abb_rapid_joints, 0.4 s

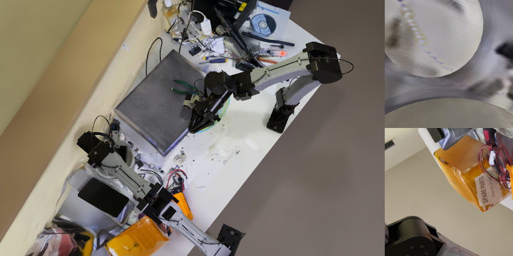R joints 29 78 42 9 -41 99, 275 -27 203, 26 91 -33, -52 -16 -84, 17. L joints -14 154 144 -71 14 51, 520 138 28, 9 -27 -96, -92 -39 2, 4. Camera 142 246 1198, 13 -27 -96, -90 -43 -1
T_ROB_R: MoveAbsJ [29.5,78.0,42.3,9.3,-41.1,99.1], vmax, fine, tool0;
T_ROB_R: g_MoveTo 17.3;
T_ROB_L: MoveAbsJ [-14.1,153.6,143.8,-71.1,13.7,51.4], vmax, fine, tool0;
T_ROB_L: g_MoveTo 3.9;

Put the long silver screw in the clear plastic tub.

T_ROB_R: MoveAbsJ [30.6,78.4,42.2,11.0,-42.2,101.2], vmax, fine, tool0;
T_ROB_R: g_MoveTo 13.4;
T_ROB_L: MoveAbsJ [-14.1,151.4,140.9,-69.1,14.5,51.2], vmax, fine, tool0;
T_ROB_L: g_MoveTo 0.0;
